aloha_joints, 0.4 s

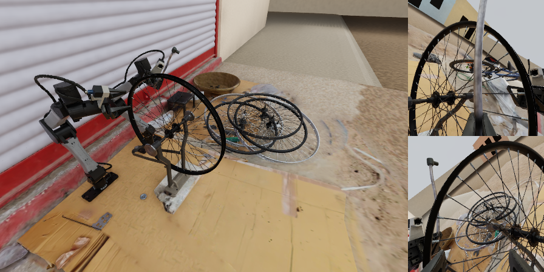R joints 0 65 99 -31 -52 39, 253 -78 552, 61 79 4, 65 -47 -60, 66. L joints 22 49 79 -15 60 -49, 220 140 534, 77 -62 14, -58 -59 56, 9. Camera 837 -520 887, -37 70 -61, 88 47 0
[0.384, 0.849, 1.386, -0.256, 1.045, -0.847, 0.09, 0.002, 1.127, 1.727, -0.540, -0.911, 0.688, 0.71]

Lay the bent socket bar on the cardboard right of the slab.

[0.106, 0.963, 1.585, 0.119, 1.121, -1.176, 0.00, 0.121, 1.239, 1.869, 0.168, -1.025, 1.240, 0.59]
